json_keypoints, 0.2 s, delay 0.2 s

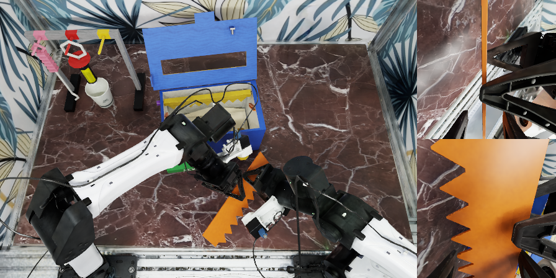R 192 -99 146, 40 60 -69, 41 56 72, 71. L 167 -47 162, -43 -55 -72, -40 -60 70, 43. Camera 3 1 867, 40 2 -92, 0 -100 -2
{"right": {"points": [144.1, -171.2, 229.2, 173.2, -124.7, 113.2, 210.5, -73.6, 178.8]}, "left": {"points": [217.7, 18.9, 248.5, 154.3, -66.1, 184.3, 179.2, -28.8, 140.7]}}

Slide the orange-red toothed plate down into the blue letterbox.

{"right": {"points": [144.1, -171.3, 229.2, 181.8, -113.5, 127.9, 202.4, -85.3, 164.0]}, "left": {"points": [218.4, 17.5, 248.2, 165.2, -54.6, 167.8, 173.2, -42.4, 154.1]}}
